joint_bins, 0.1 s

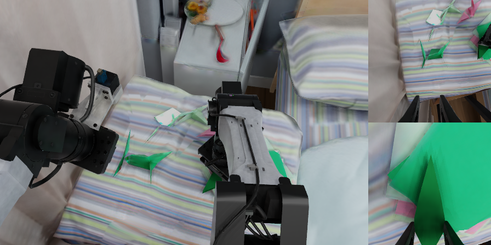R joints 7 127 100 -65 0 43, 417 -88 32, -1 0 -100, -58 -81 0, 39. L joints 1 85 83 -63 5 13, 347 132 217, 44 -7 -90, -23 -97 -3, 28. Camera 103 -55 701, 55 9 -83, 17 -99 0

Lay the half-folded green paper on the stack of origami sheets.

120 131 132 127 128 111 98 123 142 129 141 128 135 75
